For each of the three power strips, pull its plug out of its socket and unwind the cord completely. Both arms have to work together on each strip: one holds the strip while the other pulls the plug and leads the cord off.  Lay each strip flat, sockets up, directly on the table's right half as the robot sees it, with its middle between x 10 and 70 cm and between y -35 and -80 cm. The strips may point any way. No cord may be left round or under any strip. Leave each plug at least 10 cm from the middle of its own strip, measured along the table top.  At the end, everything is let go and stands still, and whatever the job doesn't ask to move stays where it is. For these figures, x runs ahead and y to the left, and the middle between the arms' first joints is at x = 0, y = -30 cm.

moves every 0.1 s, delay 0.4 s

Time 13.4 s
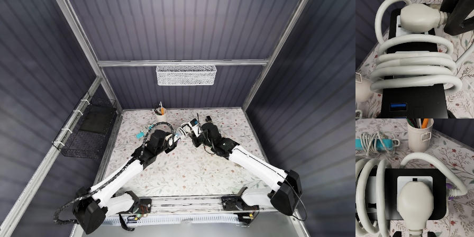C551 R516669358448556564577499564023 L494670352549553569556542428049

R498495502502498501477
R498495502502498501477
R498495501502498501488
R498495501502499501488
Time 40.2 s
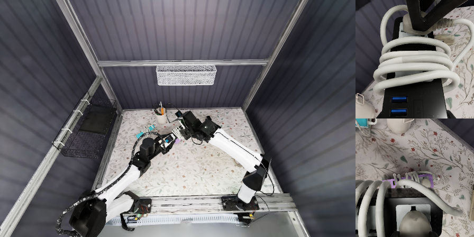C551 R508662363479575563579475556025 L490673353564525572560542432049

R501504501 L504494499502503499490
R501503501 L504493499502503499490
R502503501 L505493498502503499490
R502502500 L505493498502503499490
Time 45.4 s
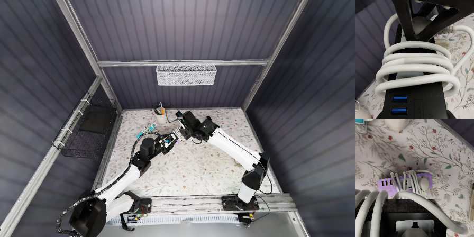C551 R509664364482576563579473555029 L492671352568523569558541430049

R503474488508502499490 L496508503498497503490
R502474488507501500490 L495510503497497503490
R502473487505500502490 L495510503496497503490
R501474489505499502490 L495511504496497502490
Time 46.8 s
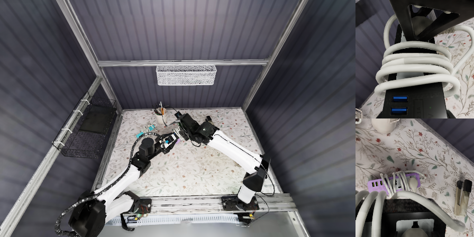C551 R510660363489571570580464549029 L493668351570519569556544430049

R501477490504498503490 L495512503496497502490
R500477490504498503490 L495512504496497503490
R500477490504498503490 L495512504496497503490
R500477490503498503490 L495512504496497503490
R501477490503498503490 L495512503496497503490
R500477490503498503490 L495512503495497503490
R500479490503498503490 L495513504495496503490
R500479490503498503490 L495513504495496503490
R500479490503498503490 L495513504495496503490
R500479490503498503490 L495514504495496503490
R500480491503498503490 L494513504495496503490
R499481491503498503490 L494514504495496503490
R499480491503498503490 L494514504495496503490
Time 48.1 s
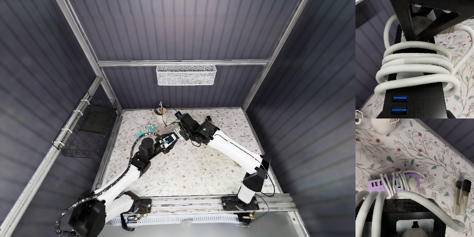C551 R511659362489571570580464548029 L493667351571518568556544430049

R499481491503498503490 L494514504495496503490
R499481491503498503490 L494514504495496503490
R499482492503498503490 L494515504494496503490
R499482492503498503490 L494515504494496503490
R499482492503498503490 L494515504494496503490
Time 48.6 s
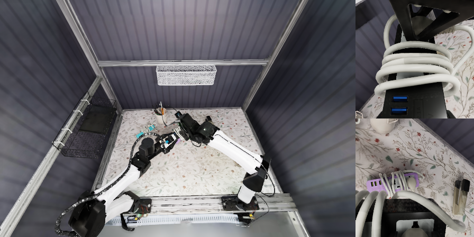C551 R511659362490571570580464548029 L493667351571517568556545430049

R499482492503498503490 L494515504494496503490
R499482492503498503490 L494515504494496503490
R499482492503498503490 L494515504494496503490
R499482492503498503490 L494515504494496503490
R499482492503498503490 L494515504494496503490
R499482492503498503490 L494515504494496503490
R499482492503498503490 L494516505495497502490
R499482492503498503490 L494517506496498501490
R499482492503498503490 L494518507497499500490
R498482492502498504490 L494520507498499499490
R498484491502497504490 L493521507498499498490
R497484491502497503490 L493522507498500498490
R497485491502497503490 L494522507498500498490
R497485492502497503490 L494522507497500498490
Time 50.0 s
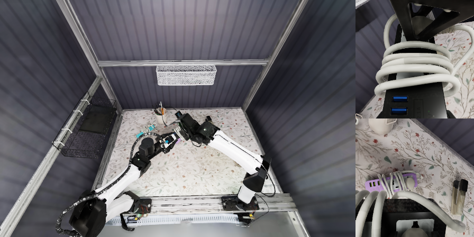C551 R511658362491570571580463547029 L494667352572515568556545430049

R497485492502497503490 L493521506496499499490
R497485491502497503490 L493520505495498500490
R497485491502497503490 L493519504494497501490
R497486492502497503490 L493519504493497502490
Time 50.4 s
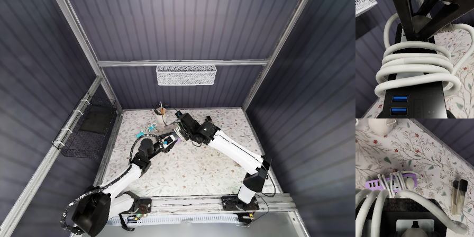C551 R511658362491570571580463547029 L494668352575509566556546431049

R497486492501497503490 L493520504493497502490
R497487492501497503490 L493520504493496502490
R497487492501497503490 L493520504493496502490
R497487492501497503490 L493521504493497502490
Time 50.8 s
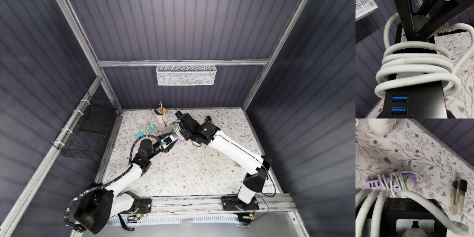C551 R511657362490570571580463547029 L494668353576507565555546431049

R497487492501497503490 L493520504493496502490
R497488492501497503490 L493520504493497502490
R498488493501497503490 L493521504492497502490
R498489493501497503490 L493521504492497502490
R498489493501497502490 L494521504492496502490
R498490493501497502490 L493522504492496503490
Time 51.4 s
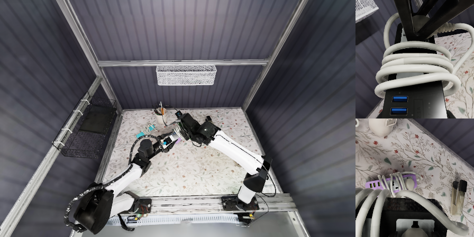C551 R511657362490569571580463547029 L494667353576506565556547431049

R498490493501497502490 L493522504492496503490
R498490493501497502490 L493522504492496503490
R498491494501497502490 L493522504492496503490
R497491493501497502490 L493522504492496503490
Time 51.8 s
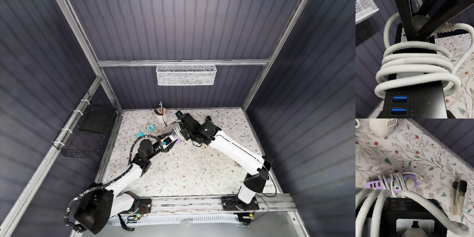C551 R511656362490569571580463547029 L494667353576505565555547431049

R497491493501497502490 L493522504492496503490
R498491494501497502490 L493522504492496503490
R498490494501497502490 L493522504492496503490
R498490494501497502490 L493522504492496503490
R498490494501497502490 L493522504492496503490
R498490494501497502490 L500500500500500500490
R498491493501497502490
R497491493501497502490
R497492494501497502490
R497494495 L499503501
R497494495 L499504501
R497494495 L499504501
R497495494 L499504501
R497494495 L499504501
